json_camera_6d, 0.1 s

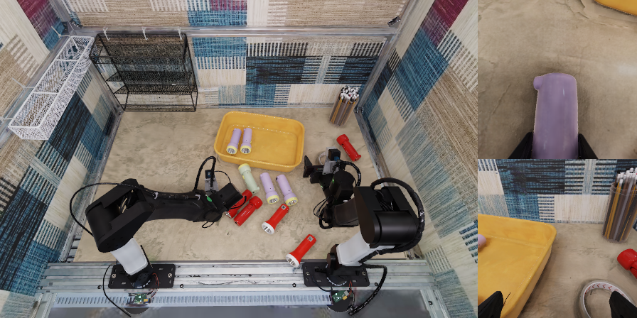R 291 -3 936, -9 -74 67, 100 -6 6, 93. L -93 142 954, -8 -10 99, 99 -10 7, 39. Camera 892, -1 -56 -83
{"right": {"position": [0.291, -0.003, 0.936], "rotation": [0.008, -0.675, -0.738, 0.996, -0.058, 0.064], "gripper": 0.093}, "left": {"position": [-0.093, 0.142, 0.954], "rotation": [-0.094, -0.990, -0.107, 0.992, -0.102, 0.073], "gripper": 0.039}}

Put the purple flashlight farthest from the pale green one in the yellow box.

{"right": {"position": [0.291, -0.003, 0.936], "rotation": [0.008, -0.674, -0.739, 0.996, -0.058, 0.064], "gripper": 0.093}, "left": {"position": [-0.086, 0.124, 0.892], "rotation": [-0.121, -0.983, -0.140, 0.992, -0.125, 0.021], "gripper": 0.000}}
